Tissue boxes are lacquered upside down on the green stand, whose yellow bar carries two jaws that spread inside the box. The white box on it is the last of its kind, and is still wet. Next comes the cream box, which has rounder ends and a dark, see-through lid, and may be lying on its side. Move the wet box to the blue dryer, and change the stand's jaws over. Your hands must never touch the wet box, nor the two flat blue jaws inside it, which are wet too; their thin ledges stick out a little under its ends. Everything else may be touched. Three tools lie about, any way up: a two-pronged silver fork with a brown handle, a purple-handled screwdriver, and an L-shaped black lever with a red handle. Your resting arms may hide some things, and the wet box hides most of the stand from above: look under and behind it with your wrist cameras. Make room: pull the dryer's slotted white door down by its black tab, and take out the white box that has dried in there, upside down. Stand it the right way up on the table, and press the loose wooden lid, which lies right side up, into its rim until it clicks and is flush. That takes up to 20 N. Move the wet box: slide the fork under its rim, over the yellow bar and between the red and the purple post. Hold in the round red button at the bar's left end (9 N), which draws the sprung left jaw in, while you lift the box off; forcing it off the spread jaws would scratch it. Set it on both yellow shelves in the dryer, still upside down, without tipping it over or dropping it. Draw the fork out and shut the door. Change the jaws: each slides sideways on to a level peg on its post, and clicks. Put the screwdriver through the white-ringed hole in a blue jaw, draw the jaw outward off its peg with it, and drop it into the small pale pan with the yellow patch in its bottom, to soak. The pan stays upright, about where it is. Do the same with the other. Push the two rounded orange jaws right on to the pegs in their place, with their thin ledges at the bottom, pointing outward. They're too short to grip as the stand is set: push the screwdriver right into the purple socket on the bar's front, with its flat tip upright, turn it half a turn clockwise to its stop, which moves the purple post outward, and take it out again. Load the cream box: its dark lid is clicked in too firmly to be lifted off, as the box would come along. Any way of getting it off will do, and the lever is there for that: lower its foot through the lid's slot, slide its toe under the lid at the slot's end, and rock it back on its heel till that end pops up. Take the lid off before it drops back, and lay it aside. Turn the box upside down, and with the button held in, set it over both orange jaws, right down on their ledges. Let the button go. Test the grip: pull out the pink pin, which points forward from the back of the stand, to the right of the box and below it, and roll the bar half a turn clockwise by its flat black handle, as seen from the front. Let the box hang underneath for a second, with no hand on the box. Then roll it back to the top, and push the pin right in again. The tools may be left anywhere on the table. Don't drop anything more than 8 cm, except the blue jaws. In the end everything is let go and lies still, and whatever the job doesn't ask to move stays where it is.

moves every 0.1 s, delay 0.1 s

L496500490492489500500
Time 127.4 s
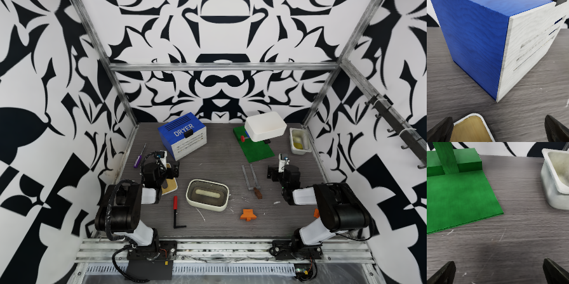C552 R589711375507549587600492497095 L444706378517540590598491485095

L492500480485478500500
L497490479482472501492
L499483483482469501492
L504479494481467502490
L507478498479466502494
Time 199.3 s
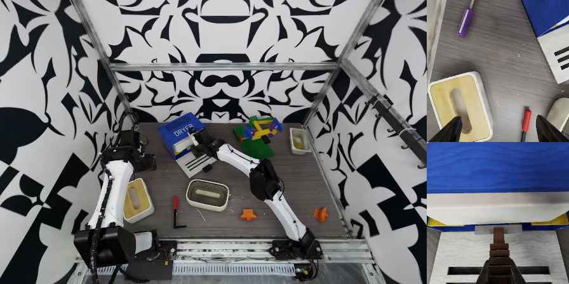C552 R476703400456572554578501562020 L426675351491593536597500525077

R499512500
R501517498
R504520495
R504514495
R503507496
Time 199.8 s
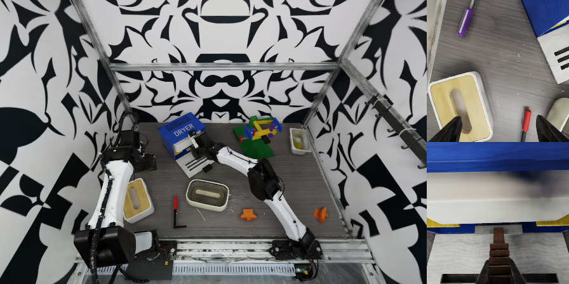C552 R476709400455570555578501562020 L426675351491593536597500525077

R502499498
R502497498
R503499496
R503500496
R503500496
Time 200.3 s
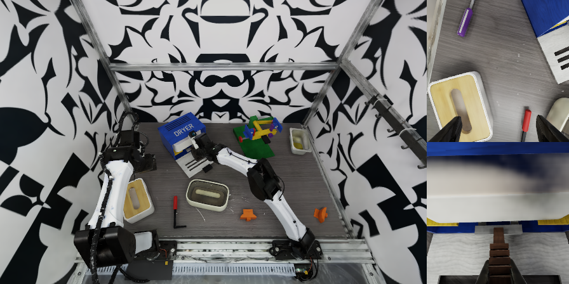C552 R476709400454569556578501562020 L426675351491593536597500525077

R503499496
R503500496
R503499497
R501498498
R500498499
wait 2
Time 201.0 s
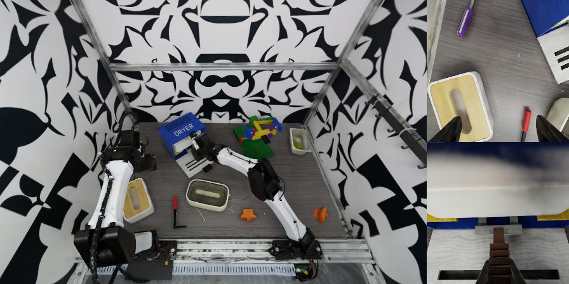C552 R477709399455571555578501562020 L426675351491593536597500525077

R505499491496500497490
R510499481491501494490
R515492476493501496490
R516485476497501499490
R520486470
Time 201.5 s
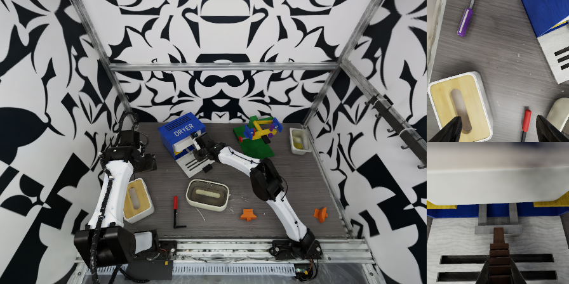C552 R481708395459576551579501561020 L426675351491593536597500525077

R520489468500501501490
R520493466499500501490
R519494467499500501490
R519495468
R519495469
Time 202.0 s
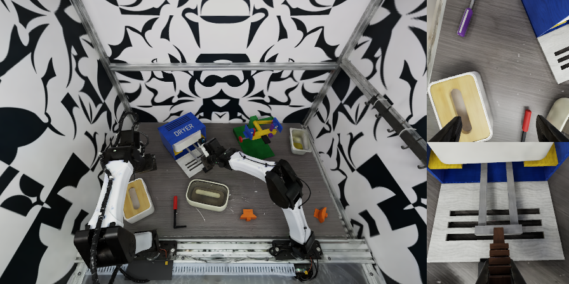C552 R492704382461578549579501561020 L426675351491593536597500525077

R517495472503501504490
R514496475505501505490
R511498480505500504490
R509499485504499503490
R502499494503499502490
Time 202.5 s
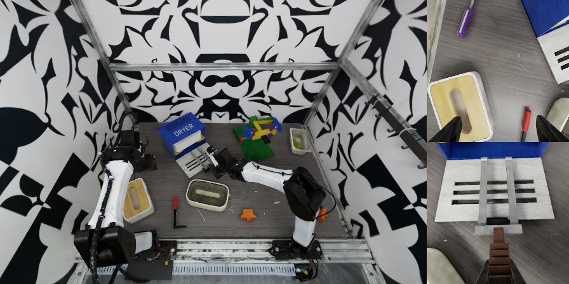C552 R502703368461577550579501561020 L426675351491593536597500525077

R498500499502499502490
R494502502
R495504502
R496505501
R496505501
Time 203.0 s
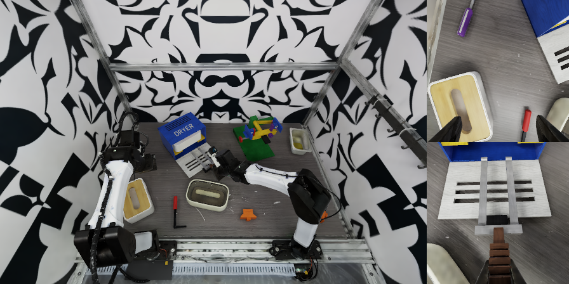C552 R503701366459575552579501561020 L426675351491593536597500525077

R497506500
R497506500
R498507499
R498507499
R499507499
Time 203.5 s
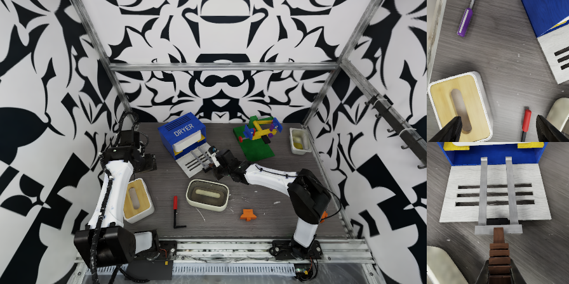C552 R503701367458574553579501561020 L426675351491593536597500525077

R500507499
R500505499
R500503499
hold
hold
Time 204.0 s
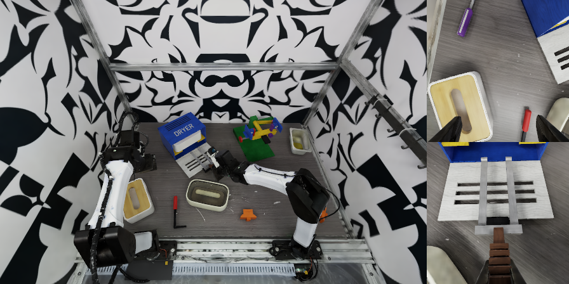C552 R503702367459575552579501561020 L426675351491593536597500525077

hold
R509493488502498501490 L510500512502495499500
R518486477503497503490 L520500525503489497500
R537482469502494501490 L536508533502486496500
R547471472503492501490 L546516535500484495500
R559474481502491501490 L555525532499483495500
R572488487498491498490 L559529531498481495500
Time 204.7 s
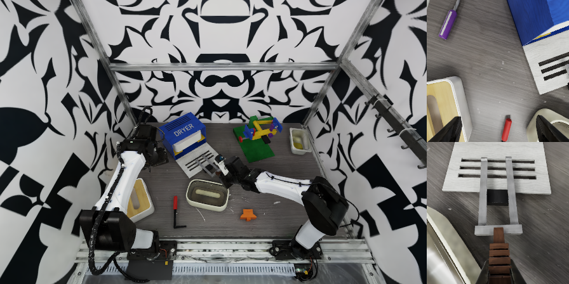C552 R512703357457576548575500566020 L436677359491593535595497532077

R578503484496490497490 L563531529499481496500
R577508477495488497490 L564531527499481497500
R571507468497487500490 L562532522500482499500
R564503466499487503490 L561532518500483500500
R555502466501488506490 L555531512500485501500
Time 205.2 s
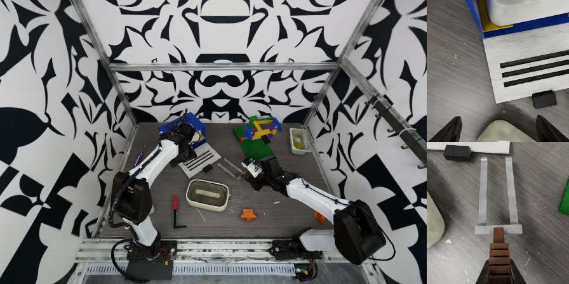C552 R547703352457579545572500569020 L466692371491595528588495547077

R549503466503489507490 L551529509500486502500
R540503468504490507490 L542526504500488503500
R533502469505491508490 L537525500499489504500
R527500478508493507490 L530523496499491504500
R524500485511495505490 L525521495499492505500
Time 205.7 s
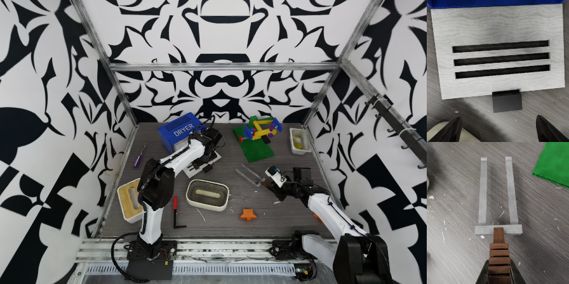C552 R570706343453574548571500570020 L489703376489595528582493556077

R514511491508496504490 L518518493499494505500
R505521496506496503490 L515516494499496505500
R497525496502496502490 L503515491497497506500
R496524496500497502490 L494514489495498507500
R496508499501499502490 L490511489495499506500
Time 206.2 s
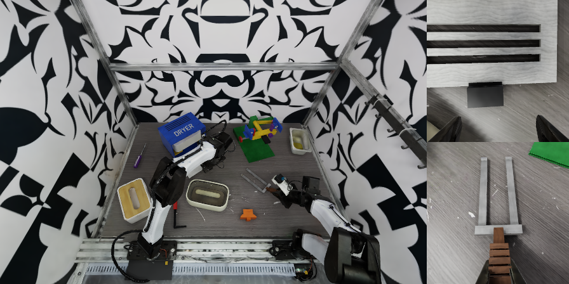C552 R577715339451571550571498571020 L497708376487595528579493560077

R498500499499501502490 L490509490496499506500
R498499496497501502540 L491508490496500506500
R498499496497501502540 L492508489496500506500
R498499496497501502532 L492508489496500506500
R499499496497501502500 L492508489496500506500
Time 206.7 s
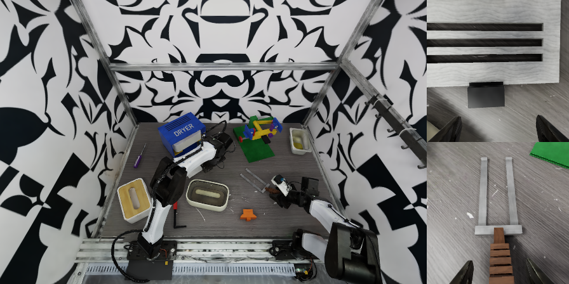C552 R576716340451570551570497571058 L497708376487595527579494561077

R499499496497501502500 L491508490496500506500
R499499496497501502500 L493508492497500505500
R499498497 L495507494498500503500
R499498499 L498504496
R500498500
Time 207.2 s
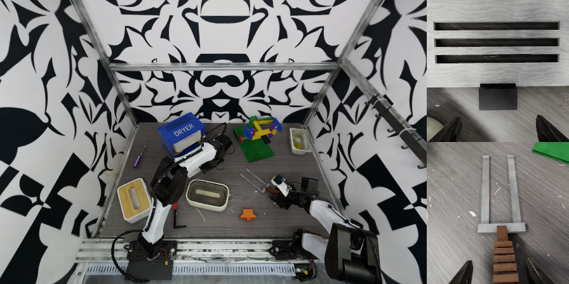C552 R576716339450571550571500571059 L494711374482595524579500561078

L502498501
L502498501
L502498501
L502498501
L501498501
L501498502
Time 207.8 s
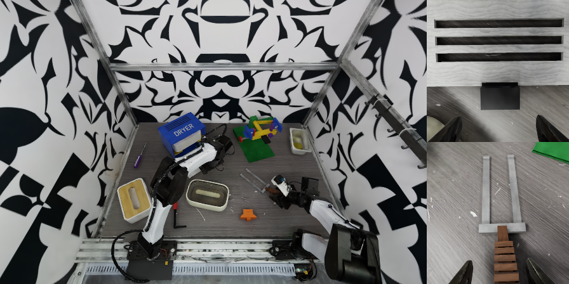C552 R576716339450571550571500571059 L494711373481595524579500561078

L501498502
L501498502
L501498502
L501498502
L501498501
L499511505
L497524510501501499500
L494531509
L493533507
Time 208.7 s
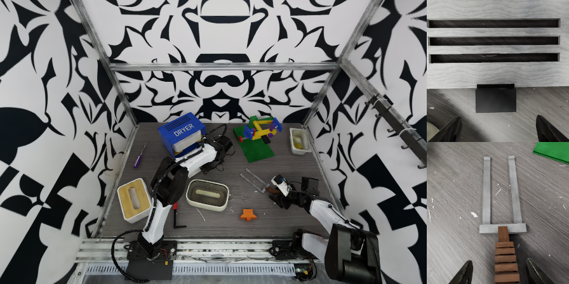C552 R576715339450571550570501571059 L495713374483595526579498561078

L492529507498501501500
L493525506
L496515504
L498507501498500501500
L499504500498500501495
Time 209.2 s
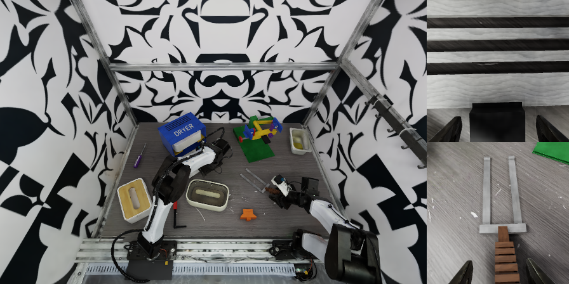C552 R576715339450571550570501571059 L493720376482595526579498561078

L499504500498500501495
L499504500498500501494
L499504500498500501494
L499504500498500501494
L498503499498500500494
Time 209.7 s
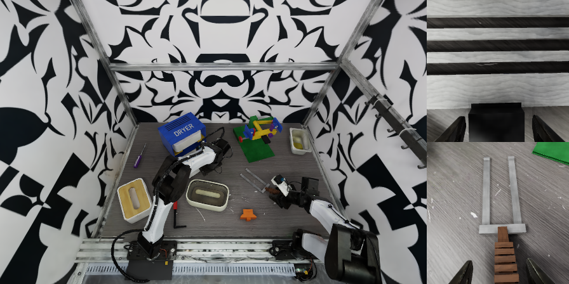C552 R576715339450571550570500571059 L493721376482595526579499561068

L498502499499500500494
L499501499499500500494
L499501500499500500494
L499501500499500500494
L499500500500500499494
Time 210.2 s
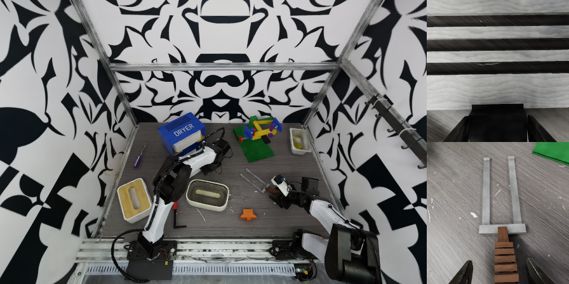C552 R576715339450571550570500571059 L493721376481595525579500561058

L500500500500500499494
L501500500500500499494
L501500500500500499494
L501500499500500500494
L500500499500500500495
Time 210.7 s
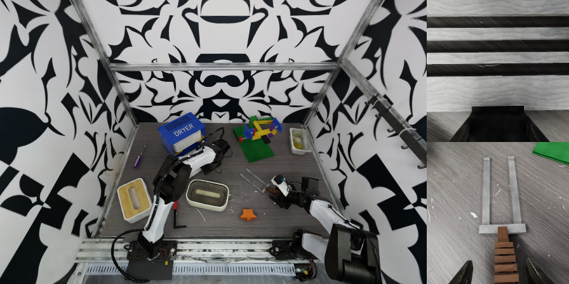C552 R576715339450571550570500571059 L493721376482595524579500561050

L500500499500500500495
L500500499500500500507
hold
hold
hold
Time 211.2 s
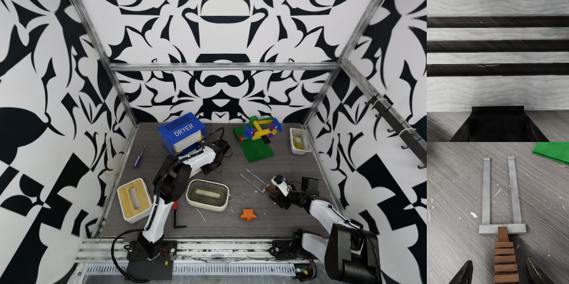C552 R576715339450571550570500571059 L493721376482595524579500561050

L492478503503500505500
L484455506505500509500
L479437512508500511500
L474424518511501513500
L468422526514501514500
L463421534516501515500
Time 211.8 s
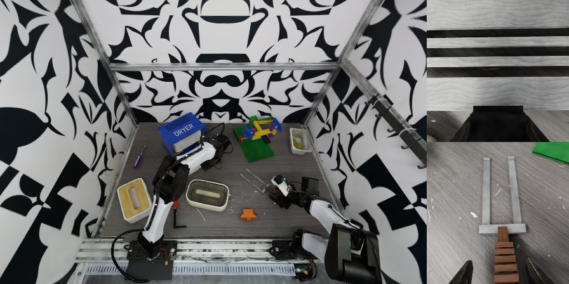C552 R576715339450571550570500571059 L492712378478594525579502561050

L458424542518501515500
L453427549520501516500
L452435556521500515500
L451442561523500515500
L454454558521500515500
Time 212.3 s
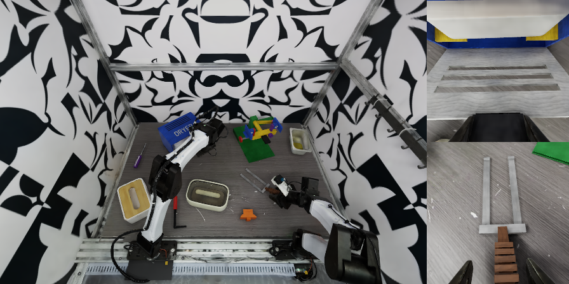C552 R576715339450571550570500571059 L482692390473589536579499561050

L461466551517500514500
L465474546515499514500
L466478546515498513500
L470487539512498510500
L474496533509498509500
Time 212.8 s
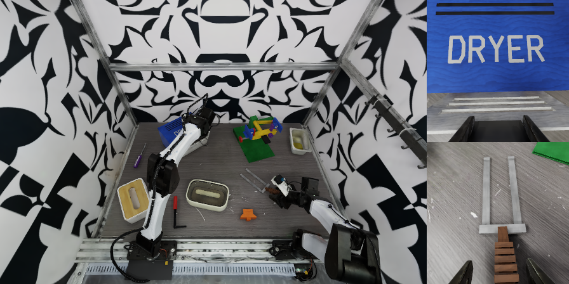C552 R576715339450571550570500571059 L472685403466582546580499560050

L480498525507499507500
L484498520506499506500
L487499516505498506500
L488499515505498506500
L488499515505498506500
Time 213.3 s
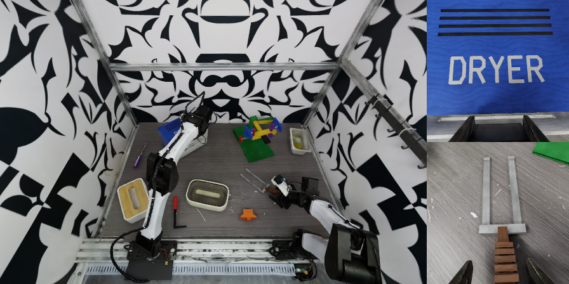C552 R576715339450571550570500571059 L469685407465580549580499560050

L488499514505498505500
L490499513504499505500
L493499508503499503500
L497500504
hold
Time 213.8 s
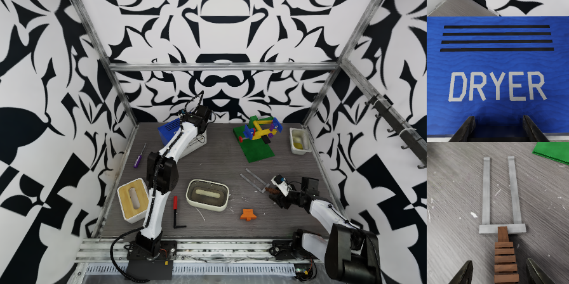C552 R576715339450571550570500571059 L466685411460576551579500561050

hold
hold
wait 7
R501490492498499501500 L503499495499500499532
R503479483496497503500 L506499492498500499532
R506471483498498502500 L507500492498500498521
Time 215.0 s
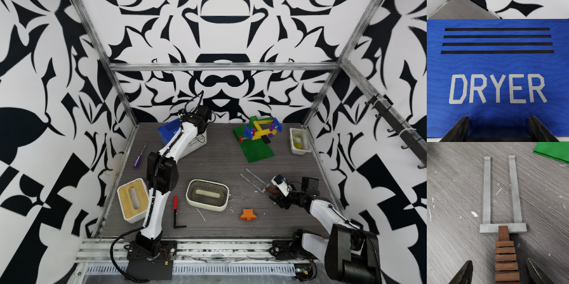C552 R576715339450571549570501571059 L466684411460576552579500561062

R506470483499498502500 L507500492498500498500
R503479483498498502500 L512484484
R503483485497499502500 L517467476
R500492489497499502500 L525458475500508499500
R499498493 L533458477502515500500
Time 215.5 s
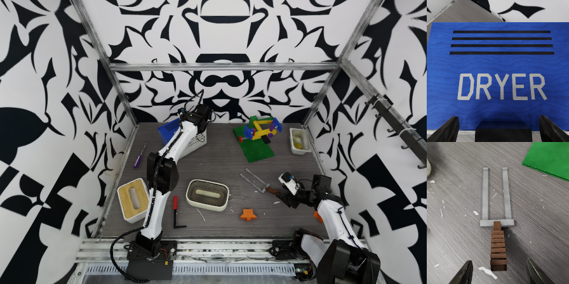C552 R581704336451570551571498571059 L466680410459575552579500562083

R497502495 L522464475499521501500
R498501496 L509455477500523500500
R498501496 L493455483500521496495
R498500497 L483460489499517494495
R498500497 L474475494496517493494
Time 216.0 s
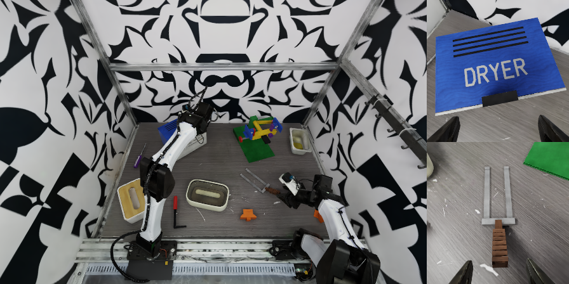C552 R581704336450571550570499571059 L469670403467575558589505545080

R498500497 L473488496493518493494
R498500497 L466500495490522494494
R498500498 L461502494490525493494
R499500498 L453509494490527493494
L448514495490528492494
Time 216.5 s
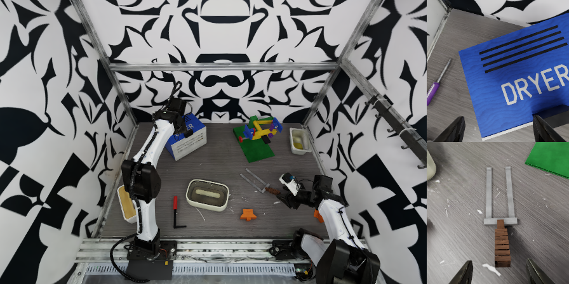C552 R580704335449570550570501571059 L450672404474582552594508533071

L449515499492528493494
L451514503494528493494
L457525501492527493494
L460540499489525493494
L466545499489523493494
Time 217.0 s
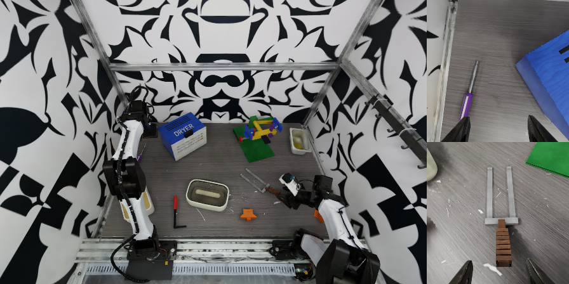C552 R580704335449570549570501571059 L415683403486590541599510511059

L470542500491520492494
L477534503494518493494
L482528505496515493494
L490524505498513493494
L494522505499511493494
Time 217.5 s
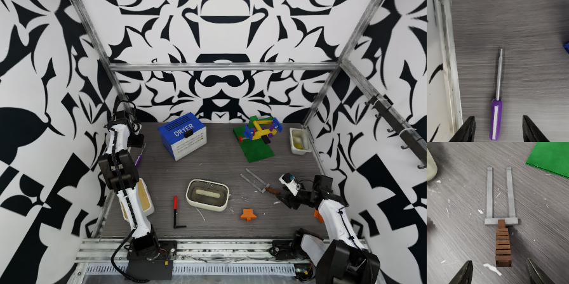C552 R580704335449570549570501571059 L395703402493596528600509495049

L503520502499508492494
L508517503499506492494
L513507504501504492494
L516500506502504492494
L515495507503503492495
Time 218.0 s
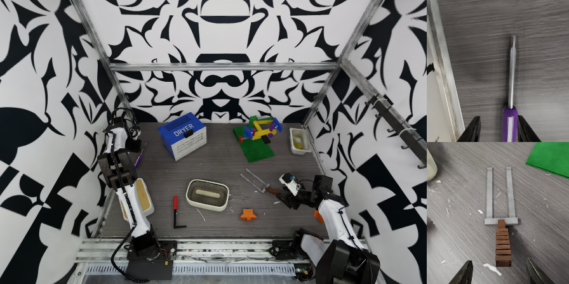C552 R580703335449570549570501571059 L391713400496597523599507490038

L515494507503503493500
L515494506503503493500
L515493505503502493500
L514494504502502493500
L512494503502502495500
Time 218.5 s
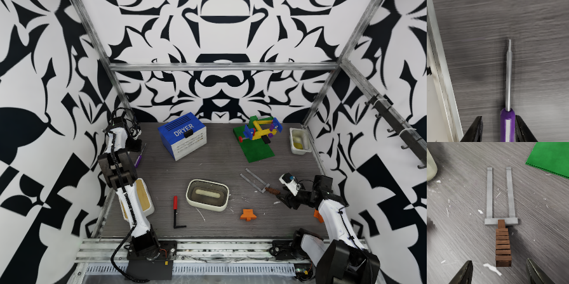C552 R580703335449570549570501571059 L392713401498597524599504489035

L509496502501501496500
L506500500
L503500499
hold
hold
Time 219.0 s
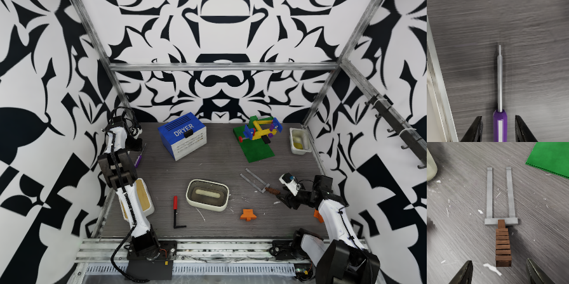C552 R580703335449570549570501571059 L394712402503597526599500488035

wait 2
L502511505
L505523509501500501500
L506530510
L506536509
L501531506
L496524504
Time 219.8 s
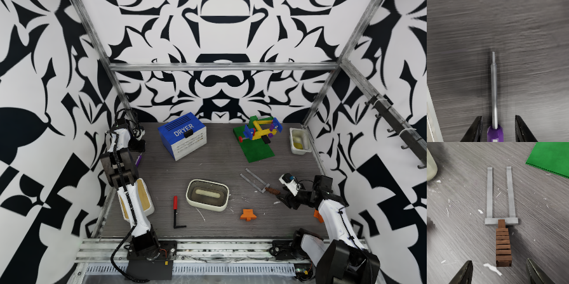C552 R580704335449570549570501571059 L396718404503597526599500487034

L495515502
L497510501
L498509499
L499509498
L499510497
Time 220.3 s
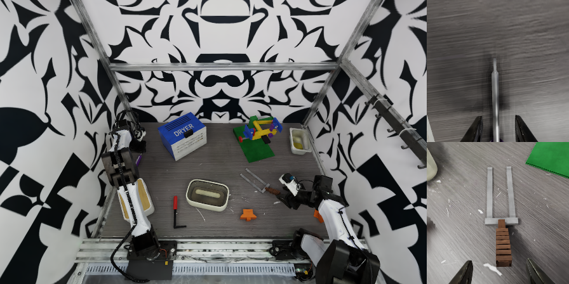C552 R580704335449570549570501571059 L396721405503596527599501487034

L499508498
L499505499
L498503500
hold
hold
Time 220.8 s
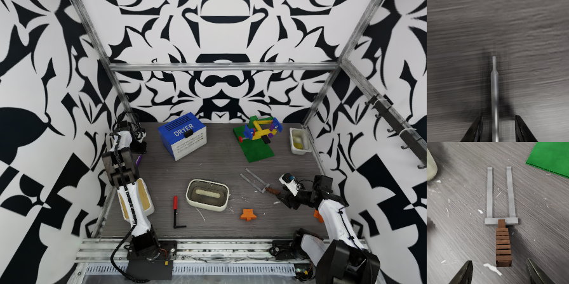C552 R580704335449570549570501571059 L396723405503596526599501487034

hold
hold
L500500499499500500465
L500500499499500500465
L500500500499500500486
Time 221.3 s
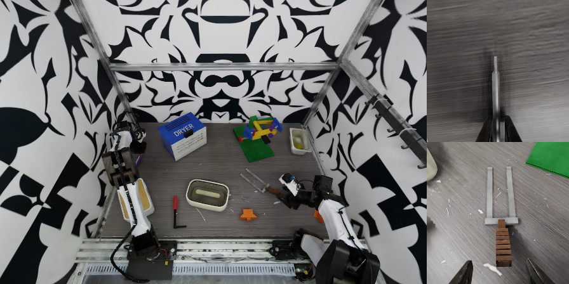C552 R580704335449570549570501571059 L396723405502597526599501487010

L500499500499500500495
L500499500499500500495
L500499500500500500495
hold
hold
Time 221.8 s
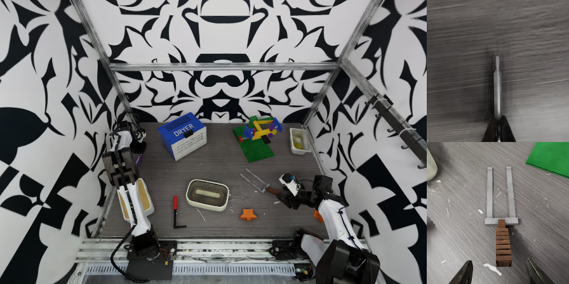C552 R580704335449570549570501571059 L396723405502597526599501487006

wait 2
R493488499500501503500 L502482496498499500495
R487476498499501506500 L503464493497499500495
R481462505503502509495 L504451497500498500495
R477452513506501511495 L504446501503497501495
R469444519510502514493 L509451503506495502495
R464438523512503516500 L514451505508494502495
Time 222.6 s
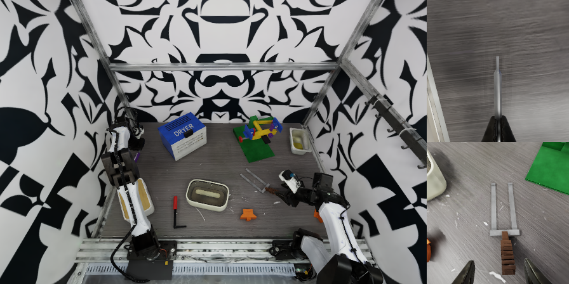C552 R577696335447567552570501571055 L395715405502597524599501489006

R455429525516503520493 L524438510514491503495
R450422528519503523495 L532426512519488504495
R446419529520503525495 L545415512525485502495
R445417531521504526500 L552408513531483501495
R445416530522504527500 L559408510534481497495
